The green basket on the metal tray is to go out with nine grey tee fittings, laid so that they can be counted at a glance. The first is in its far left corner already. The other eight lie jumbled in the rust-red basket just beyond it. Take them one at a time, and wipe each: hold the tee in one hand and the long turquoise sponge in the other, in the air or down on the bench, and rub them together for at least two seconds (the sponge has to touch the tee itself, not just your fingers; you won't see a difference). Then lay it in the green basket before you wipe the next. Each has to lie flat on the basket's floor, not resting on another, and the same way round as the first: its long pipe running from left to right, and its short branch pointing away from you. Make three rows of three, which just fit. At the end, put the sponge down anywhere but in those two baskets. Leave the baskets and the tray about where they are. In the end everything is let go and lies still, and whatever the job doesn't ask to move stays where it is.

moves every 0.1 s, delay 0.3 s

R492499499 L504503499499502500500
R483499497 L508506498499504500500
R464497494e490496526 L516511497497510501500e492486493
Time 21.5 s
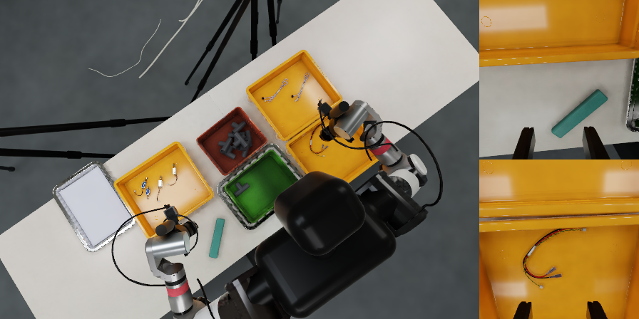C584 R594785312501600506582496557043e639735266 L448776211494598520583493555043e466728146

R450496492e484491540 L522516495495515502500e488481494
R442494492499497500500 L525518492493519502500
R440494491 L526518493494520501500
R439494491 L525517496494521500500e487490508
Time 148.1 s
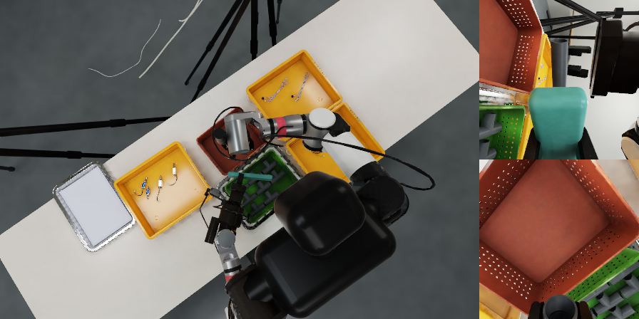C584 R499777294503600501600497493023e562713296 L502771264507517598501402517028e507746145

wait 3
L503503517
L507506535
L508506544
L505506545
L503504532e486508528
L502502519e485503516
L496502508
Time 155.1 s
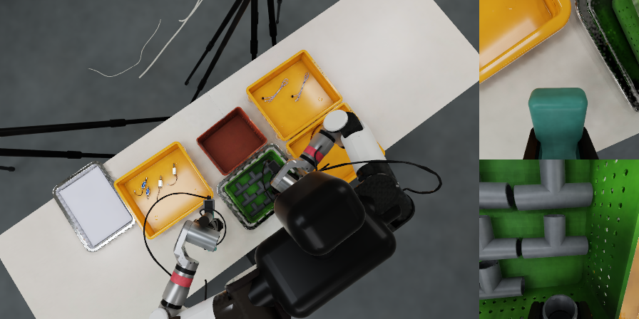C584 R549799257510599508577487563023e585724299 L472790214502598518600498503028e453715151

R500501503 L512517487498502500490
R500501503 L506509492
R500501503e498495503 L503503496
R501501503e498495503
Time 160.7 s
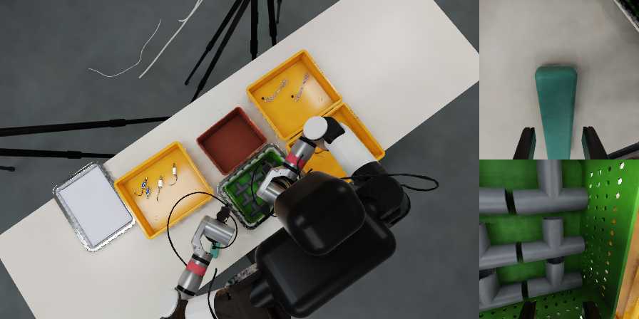C584 R545796256522596517575472560038e568720296 L479806203501600499598499482042e458726156

R469462494493501511500 L498496501
R477472495495501507500e495481506 Le494493505
R485481497497501504500e494484504 Le493492505
R493491500
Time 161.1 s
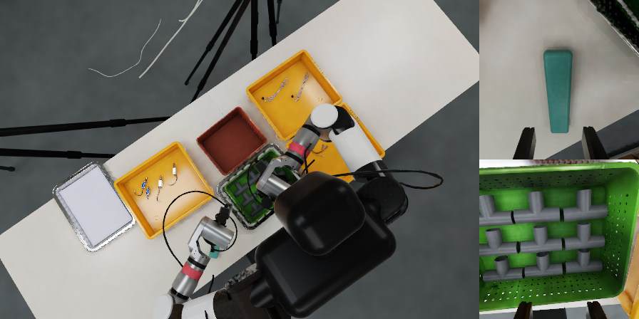C584 R532779253505600504580494559042e568710301 L479796204500600500598499481042e454721156

R497497501
hold
hold
hold
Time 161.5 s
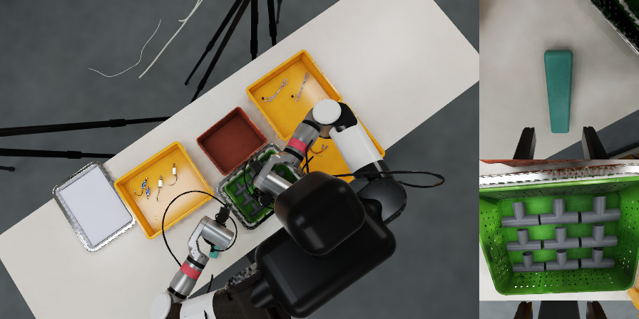C584 R527772252500600500581500559042e567706303 L479796204500600500598500481042e453720157

hold
hold
hold
hold
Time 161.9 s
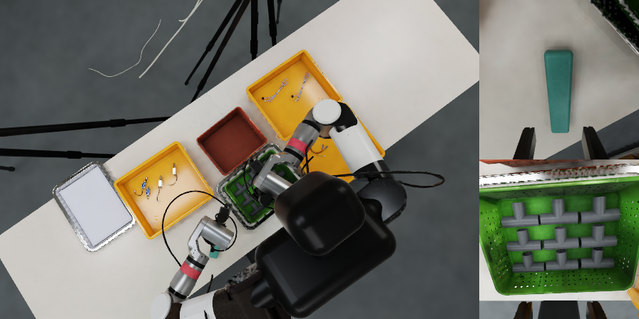C584 R526772252500600500581500559042e567705303 L479796204500600500598500481042e453720157

hold
hold
hold
hold
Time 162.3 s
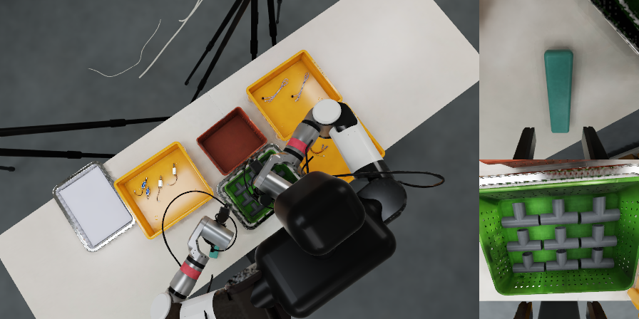C584 R526772252500600500581500559042e567705303 L479796204500600500598500481042e453720157

hold
hold
hold
hold
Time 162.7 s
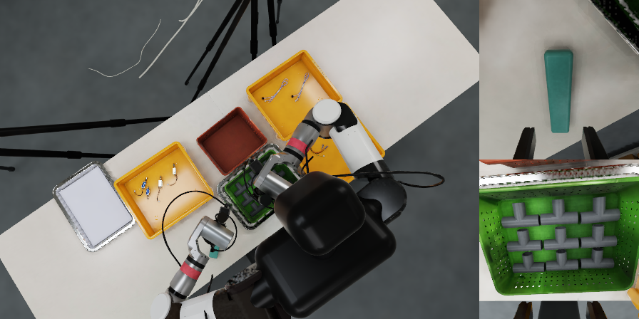C584 R526772252500600500581500559042e567705303 L479796204500600500598500481042e453720157

done
